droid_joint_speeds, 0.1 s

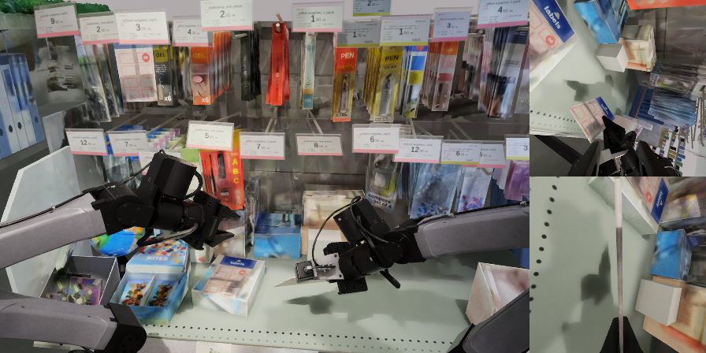R joints 51 65 36 -16 9 -67, 217 -73 127, 55 45 -71, 69 23 68, 2. L joints -48 37 43 -33 -5 -94, 193 130 256, 66 -59 -47, 36 -30 88, 37. Camera -484 -8 642, 92 9 -38, 10 -99 0

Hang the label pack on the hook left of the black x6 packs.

[0.15, -0.10, -0.22, 0.63, 0.10, -0.14, 1.00, -0.21, -0.01, -0.17, 0.40, 0.02, -0.27, 0.60]
